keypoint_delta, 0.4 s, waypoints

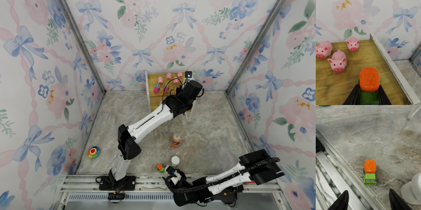R 54 815 159, -62 53 58, 68 -2 74, 57. L 160 505 541, 19 29 94, 98 -9 -17, 25. Camera 878, 0 78 63, 100 0 0

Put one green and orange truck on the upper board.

R503500501503490516501491505 L503513512477503503526498494
